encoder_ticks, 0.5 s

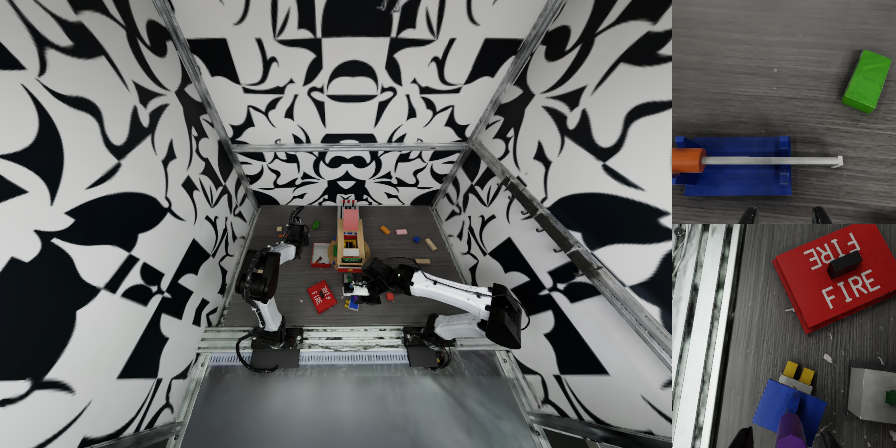R joints 57 76 52 -39 -21 -35, 122 -13 132, -7 54 -84, 99 12 -1, 32. L joints -9 103 54 7 -11 -11, 459 256 75, 74 6 -67, 9 -100 1, 26. Camera -116 79 904, 62 -1 -78, -1 -100 1
2696,2918,2638,1605,1811,1649,32,1941,3222,2663,2132,1922,1924,26

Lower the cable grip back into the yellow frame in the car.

2699,2905,2693,1497,1823,1679,0,1941,3222,2663,2132,1922,1924,26
